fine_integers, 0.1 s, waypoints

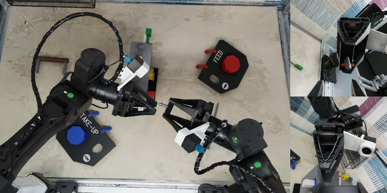R 214 -77 330, 43 90 -2, 65 -29 70, 45. L 226 -25 307, -28 -95 -13, -69 11 72, 34. Camera 33 -11 1002, 30 0 -95, 3 -100 1
21399,-7731,33041,-12095,-17048,-20117,4529,22577,-2500,30728,14831,-8576,3524,3449

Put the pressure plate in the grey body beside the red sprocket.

21194,-7938,31123,-12264,-17037,-19983,39,22759,-3077,30773,14769,-8671,3550,3446
